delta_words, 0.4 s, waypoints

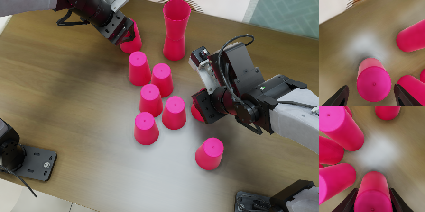R 103 640 298, -26 87 42, 85 0 52, 50. L -99 625 488, 39 88 27, 66 -6 -74, 68. Camera 705, -1 92 40, 100 1 0

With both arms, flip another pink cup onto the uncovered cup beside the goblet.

R right 0 tipaway 0 close 2 L left 6 up 77 near 24 tipnear 5 ccw 3 tipright 11 open 3
